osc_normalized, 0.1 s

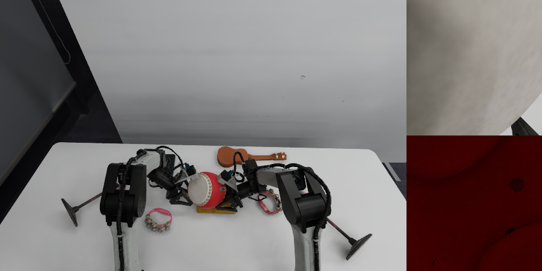R 324 -5 43, -24 90 -36, 92 8 -39, 70. L 331 108 58, -24 -75 -61, -90 -6 43, 71. Camera -50 38 840, 67 2 -74, 3 -100 0

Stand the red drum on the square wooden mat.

[0.005, -0.012, -0.001, 0.000, 0.000, 0.000, -0.48, 0.003, -0.006, 0.008, 0.026, 0.012, 0.002, -0.49]
